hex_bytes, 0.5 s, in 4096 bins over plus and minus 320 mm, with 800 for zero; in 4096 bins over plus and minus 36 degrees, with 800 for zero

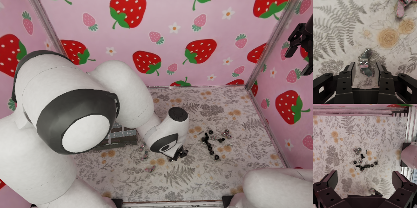R 429 347 445, 0 100 0, 3 0 -100, 85. L 62 812 360, 0 100 0, -87 0 50, 32. Camera 866, -2 77 64, 100 2 0

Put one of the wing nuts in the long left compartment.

8008008008008008000008018048A7800801831A96
